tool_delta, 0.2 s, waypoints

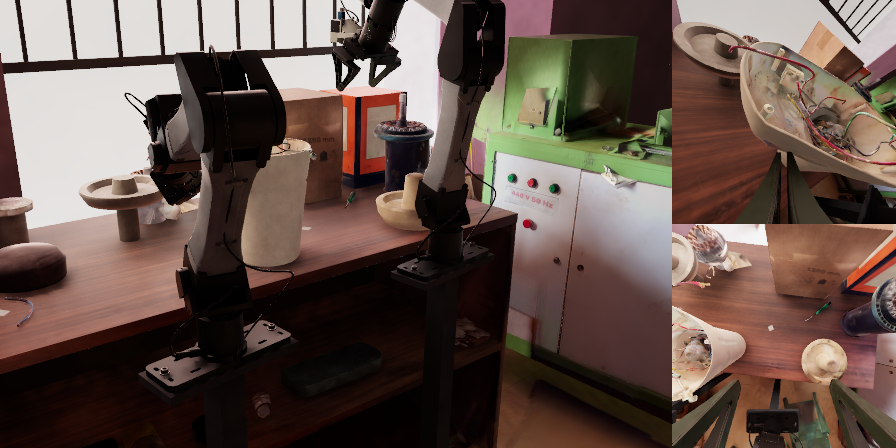R 44 162 1397, -32 88 35, 72 -1 69, 92. L -248 303 1147, -2 40 92, 83 -50 24, 8. Camera 488, 0 32 95, 100 0 0

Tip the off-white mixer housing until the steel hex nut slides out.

R500500500 L533508519478496494499
